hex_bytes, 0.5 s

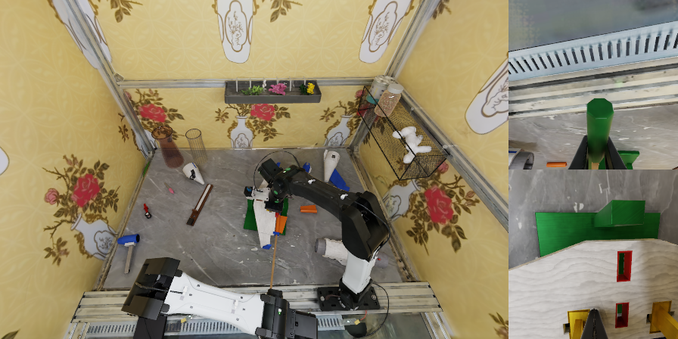R 60 734 426, -19 97 16, 18 -12 98, 0. L 42 746 79, 4 97 24, -99 1 14, 15. Camera 849, 0 77 64, 100 0 0

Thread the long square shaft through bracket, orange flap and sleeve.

800800800800800800FFF7D58028067FC7FA7EADC4
